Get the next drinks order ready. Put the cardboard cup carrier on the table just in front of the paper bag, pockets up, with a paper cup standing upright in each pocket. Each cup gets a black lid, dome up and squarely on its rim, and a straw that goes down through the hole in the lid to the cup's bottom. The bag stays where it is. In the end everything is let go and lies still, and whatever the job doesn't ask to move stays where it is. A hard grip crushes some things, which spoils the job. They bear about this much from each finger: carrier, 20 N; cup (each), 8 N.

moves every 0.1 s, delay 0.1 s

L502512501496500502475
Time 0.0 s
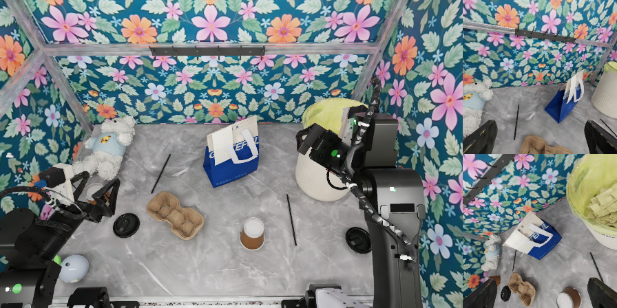C551 R545624356477553581581557486091 L422629343534505594593483467091

L503525502492501505475
L507538503489502508486
L508548505486503510500
L508547505487503510500
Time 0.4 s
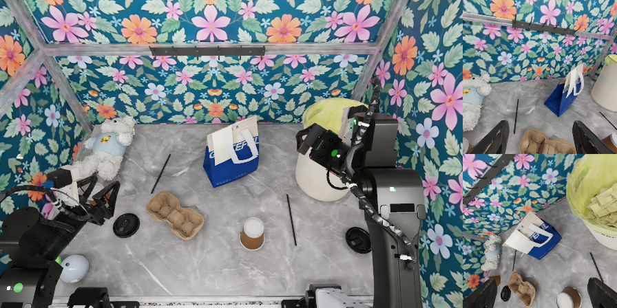C551 R545624356477553581581557486091 L423632343536510593593484466066

L507547506487503512500
L508548505488504513500
L509546505489504512500
L510547505489505512500
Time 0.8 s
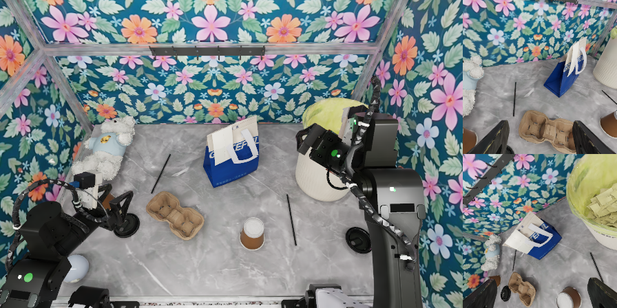C551 R545624356477553581581557486091 L428648345540528587592489461066

L511546505489505513500
L510543505490505512500
L511544504490506512500
L510544504490506512500
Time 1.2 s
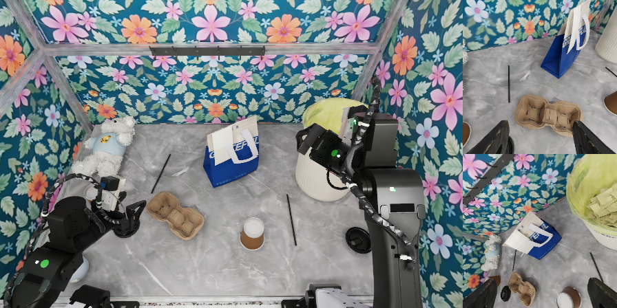C551 R545624356477553581581557486091 L433663346543543580589493456066

L511542503490506511500
L512542503490507511500
L512542503490507510500
L512542503490507510500
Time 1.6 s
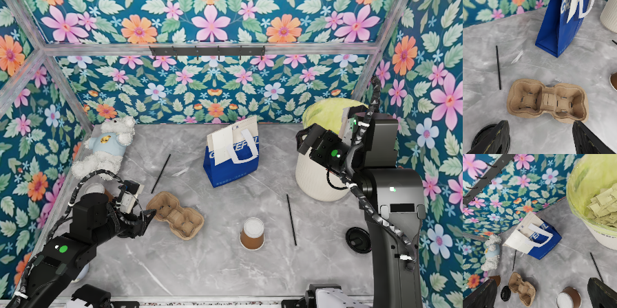C551 R545624356477553581581557486091 L438678346543558569586496450066

L513542505491506510500
L513538506493506509500
L511533507495505508500
L509524509498504505500
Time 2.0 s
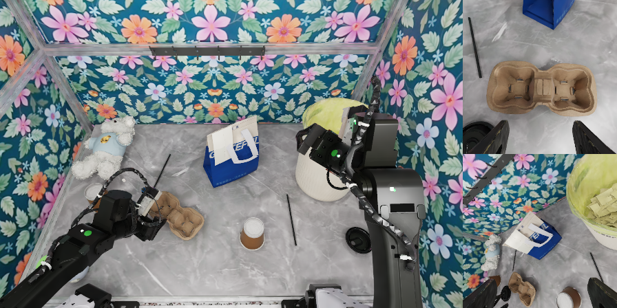C551 R545624356477553581581557486091 L443694347541573555583496444066

L508519510500503504500
L507516509501502503500
L505512507
L504509507
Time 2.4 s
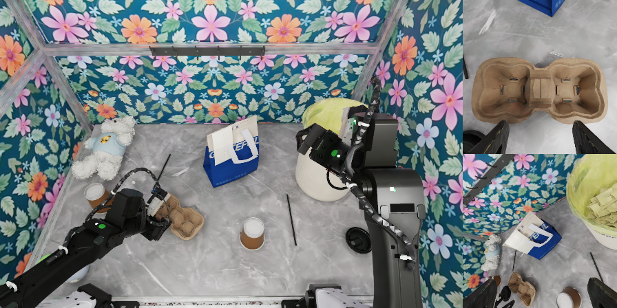C551 R545624356477553581581557486091 L445701349539577551581498441066

L504508507
L504508507
L503507506
L503507506
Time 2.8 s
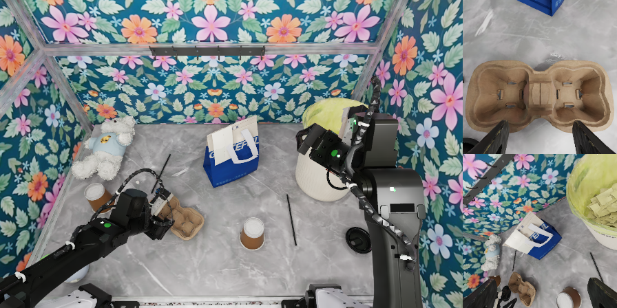C551 R545624356477553581581557486091 L447703350539576551581499441066

L503507506
L502507504
L501506503
L501504502
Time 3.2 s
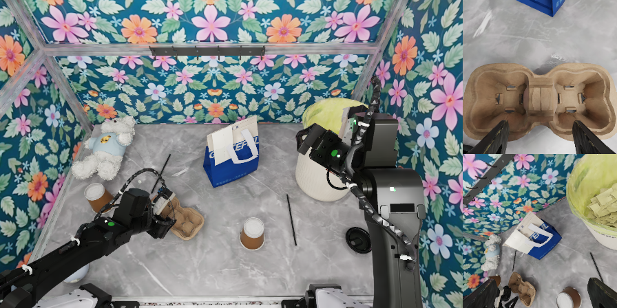C551 R545624356477553581581557486091 L448705352539576552581499441066

L500503501
L500503500
L499503500
L499504500
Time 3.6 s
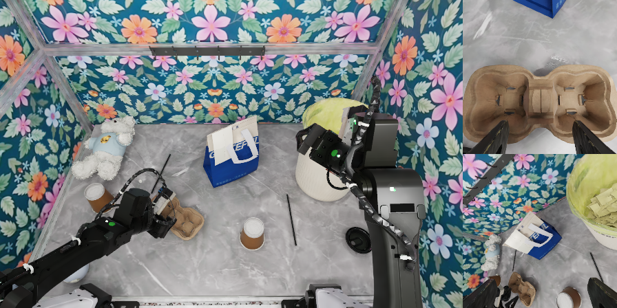C551 R545624356477553581581557486091 L448705352539576552580499441066

L499503500
L500502500
hold
hold
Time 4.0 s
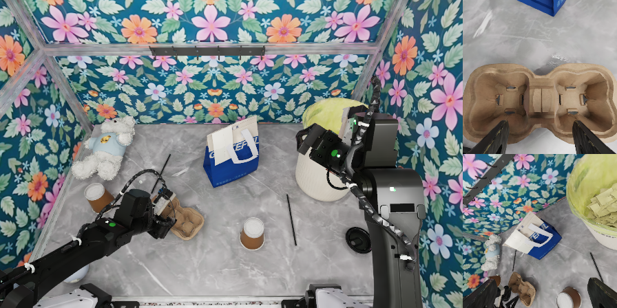C551 R545624356477553581581557486091 L448705352539576553581500441066

hold
hold
L502502504
L504503509501499499500
L507507512
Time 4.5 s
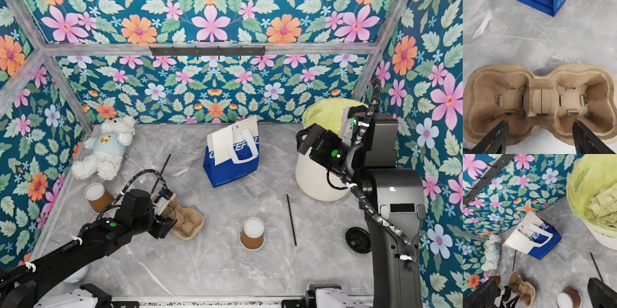C551 R545624356477553581581557486091 L448706352539576552581500441066

L510507515503499498500
L509504512503499498500
L507503511503499498500
L506503509
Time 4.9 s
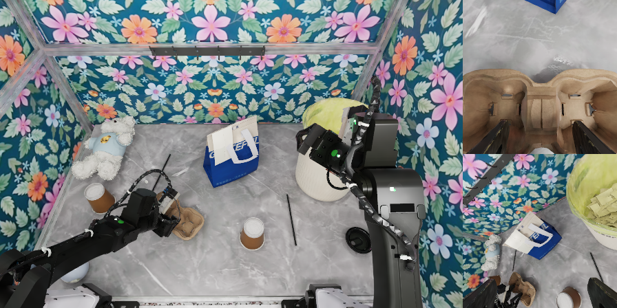C551 R545624356477553581581557486091 L450710355538576552581500441066

L505506507
L504505505
L503504504500500500500
L503504504
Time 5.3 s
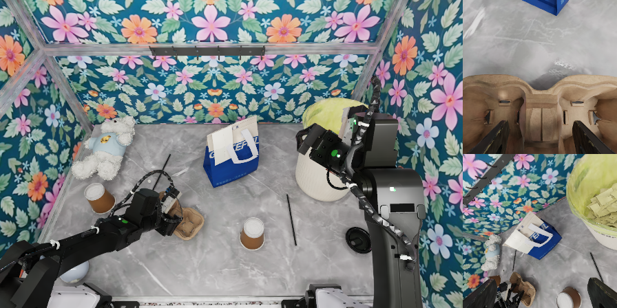C551 R545624356477553581581557486091 L451712357539575553581500441066

L503504504
L503504503499500500500
L502503503
L502501502
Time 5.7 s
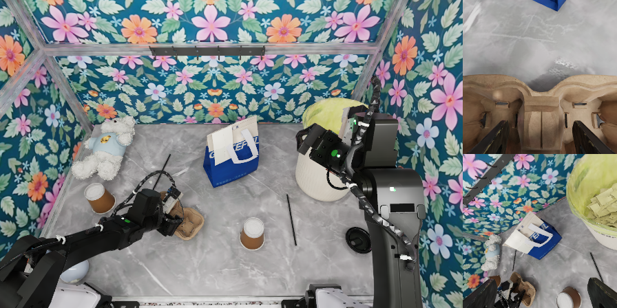C551 R545624356477553581581557486091 L452714357538576552581500441066

L502498503
L502497503
L502497502
L502497502
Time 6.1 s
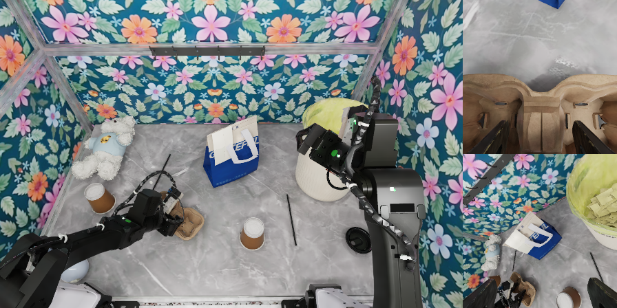C551 R545624356477553581581557486091 L452715357538577552581499442066

L502498502
L502497502
L501497502
L501497502
L501497502
L501498502
L501498502
L501498502
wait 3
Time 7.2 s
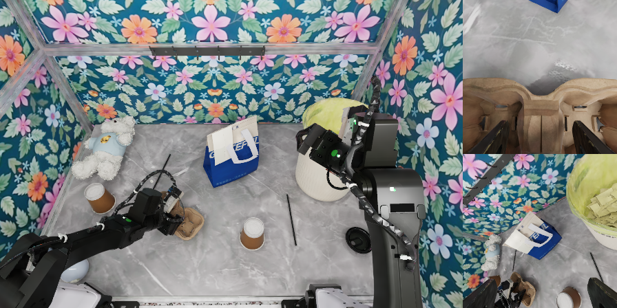C551 R545624356477553581581557486091 L452714358538576552581499442066

hold
L500501499500500501495
L500501499500500501495
L500501499500500500495
L499501500500500500495
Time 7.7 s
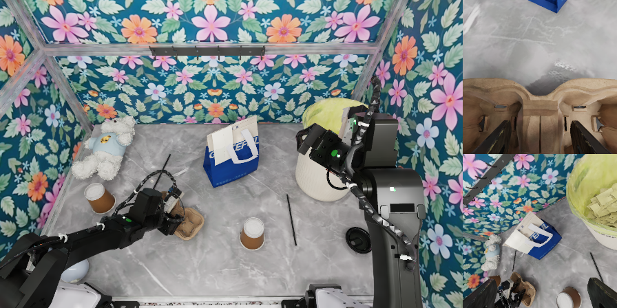C551 R545624356477553581581557486091 L452714358538576552581500441061

L499501500500500500495
L499501500500500500495
L500501499500500500495
L500500499500500500495
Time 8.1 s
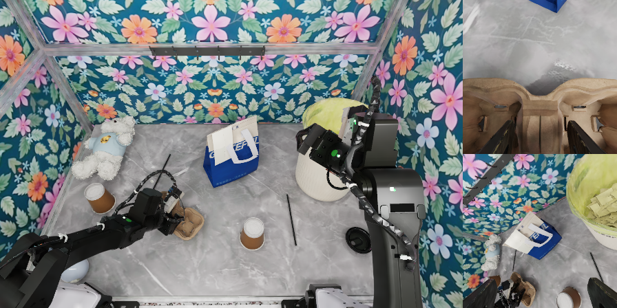C551 R545624356477553581581557486091 L452714358538576552581500441054

L500500499500500500495
L499500500500500500495
L499501500500500500495
L500500500500500500495
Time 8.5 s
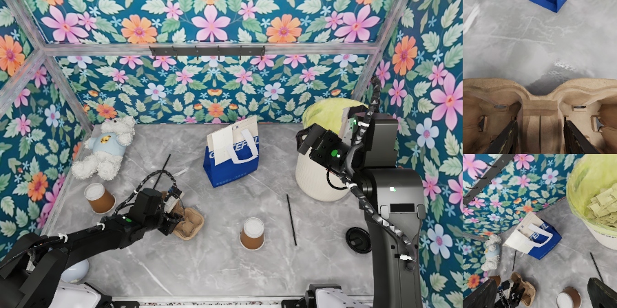C551 R545624356477553581581557486091 L452714358538576552581500441047

L500500499500500500495
L500501499500500500495
L500501499499500500495
hold
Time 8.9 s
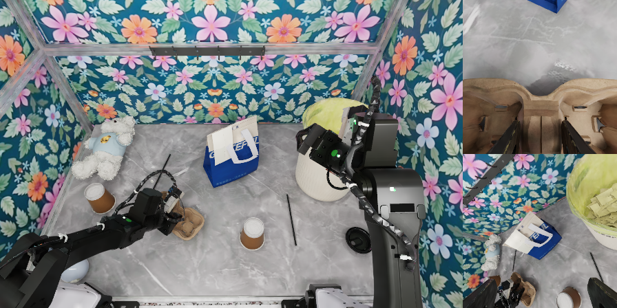C551 R545624356477553581581557486091 L452714358538576552581500441043

L498494500500499501500
L497487501500499502508
L501478506501494503500
L506470511501490504500
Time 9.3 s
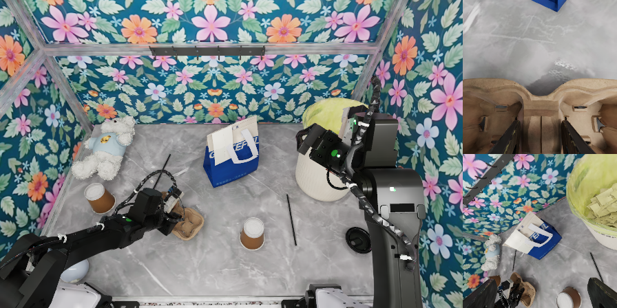C551 R545624356477553581581557486091 L452714358537577552582500442043

L519471516501485503500
L526478517499480503500
L519492512497481503500
L518501511496479503500
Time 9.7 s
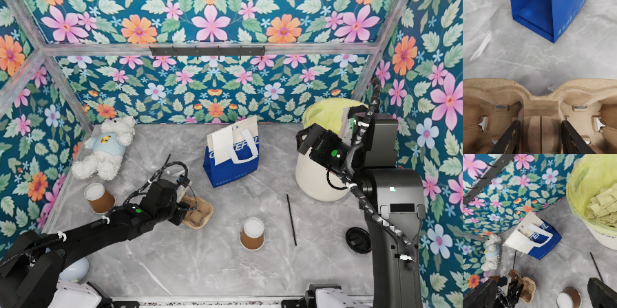C551 R545624356477553581581557486091 L461704363532576557586502450043

L520501511496478502500
L525498514497478502500
L530496513498478501500
L529498512498478501500
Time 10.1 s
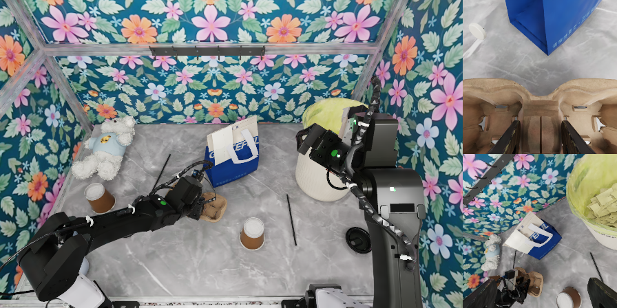C551 R545624356477553581581557486091 L472705367521578559594501465043

L527500511497478502500
L527502510498479502500
L527502509499479502500
L527502508500479503500
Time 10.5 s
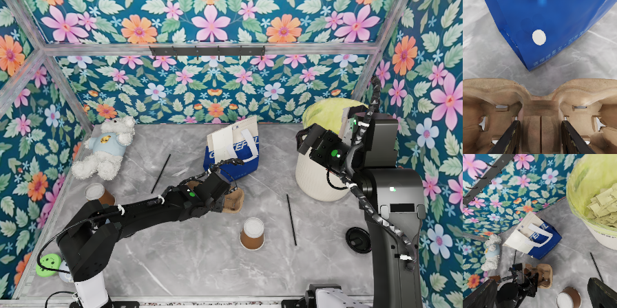C551 R545624356477553581581557486091 L485704372513579560598498481043

L513503505500484504500
L512503506501484504500
L513504506502483504500
L520504511504483504500
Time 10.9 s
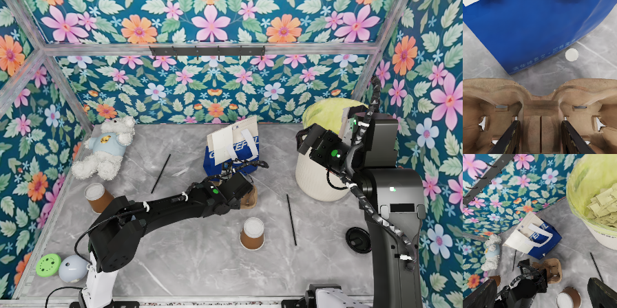C551 R545624356477553581581557486091 L496704374506578562600497495043

L516510507503486504500
L508515502502488505500
L501515502501490506500
L496515502501493505500
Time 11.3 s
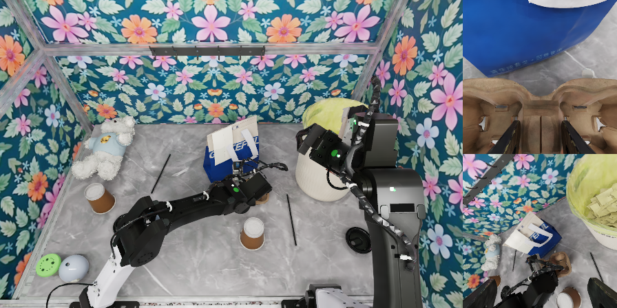C551 R545624356477553581581557486091 L505706377500577564600495506043

L492513501501495505500
L490512500501496505500
L491513500501497505500
L491516500500498506500
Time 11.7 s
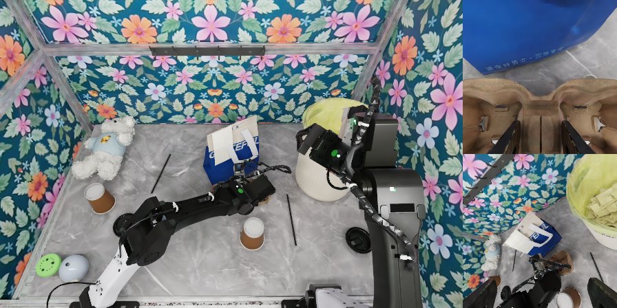C551 R545624356477553581581557486091 L506708377498576565599494509043

L490519500500498506500
L490519499500498506500
L490518499500498506500
L491516500500499506500
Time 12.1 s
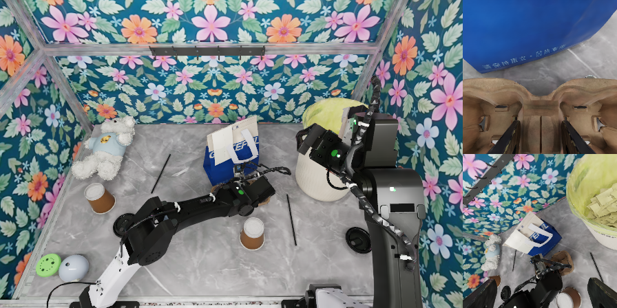C551 R545624356477553581581557486091 L506711377498576565599494510043

L491513500500499506500
L490512499500499506500
L490511499500499506500
L490511499500499506500
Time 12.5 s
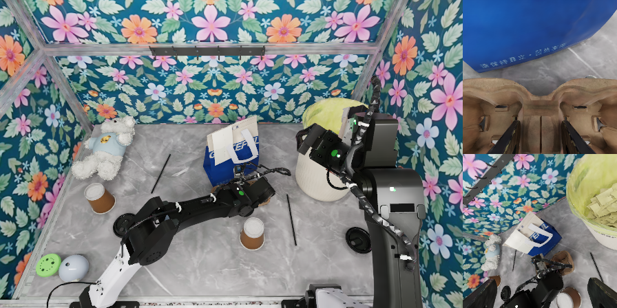C551 R545624356477553581581557486091 L506712377498576565599494510043

L490510499500499506500
L490509499500499506500
L491509499500499506500
L493507499500499504500
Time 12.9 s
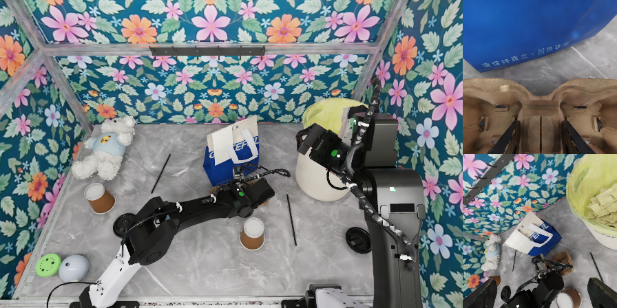C551 R545624356477553581581557486091 L505713377497576565599495510043

L495504499500499503500
L496502499
L498502498
L499501499
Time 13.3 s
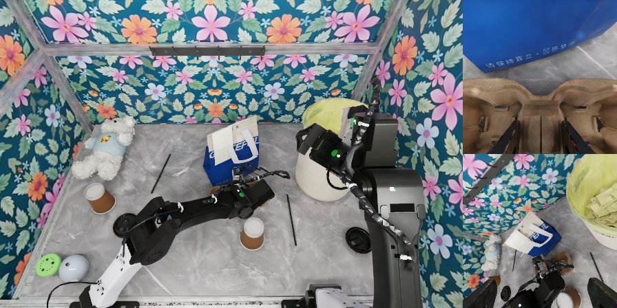C551 R545624356477553581581557486091 L504714378494575565599498511043

hold
hold
hold
L501500499499501500523
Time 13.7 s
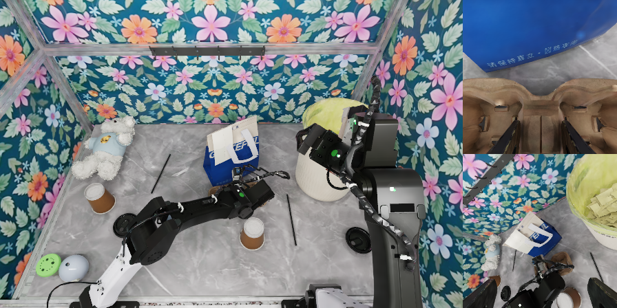C551 R545624356477553581581557486091 L503714377493575565599499511043

L501501499499500500523
L501500500499500499514
L502498501
L504496501
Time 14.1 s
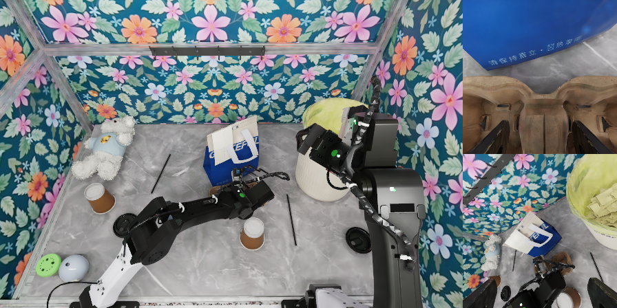C551 R545624356477553581581557486091 L503715377492576564599501511065

L504496501
L504496501
L504496501
L504496501
L503496501
L502497501
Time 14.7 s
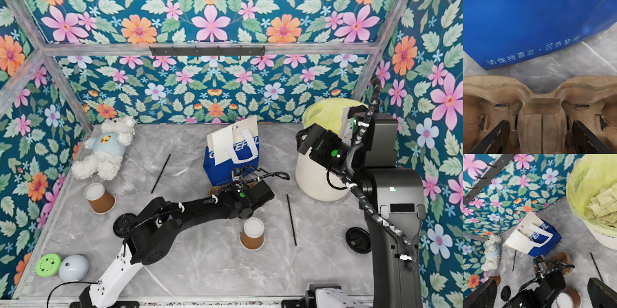C551 R545624356477553581581557486091 L503715377493576564599500511065

L501497501
L501497501
L501497501
L501498501
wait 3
L500495499
L500492498501500500500
L500486496
L499480493
L500474488499502500500
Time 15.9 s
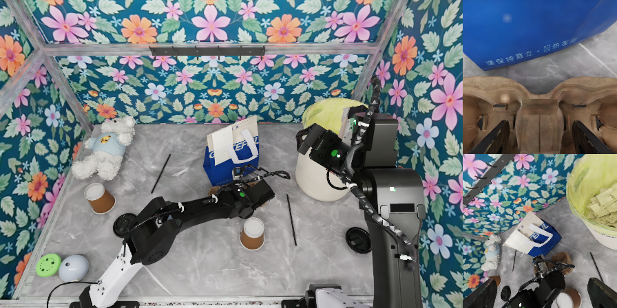C551 R545624356477553581581557486091 L504715377493576564599499511065

L502470483497504499500
L505464475494509498500
L507460469492514497500
L507458462490519498519
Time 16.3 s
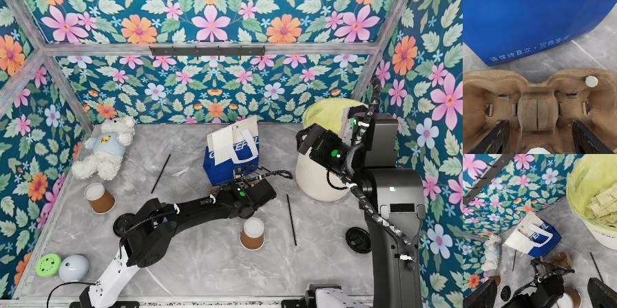C551 R545624356477553581581557486091 L505710374495578563600499509065

L506460455489523501519
L504468449488525504511
L502475445487526507500
L502482445486526509500
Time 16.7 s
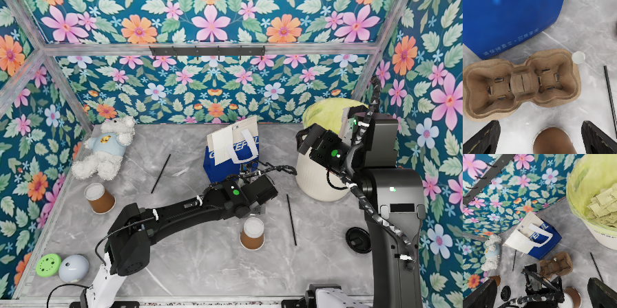C551 R545624356477553581581557486091 L511694361512583555599493488084

L502483447487524509500
L501484458489520507500
L500485462490518507500
L498487466491516507500
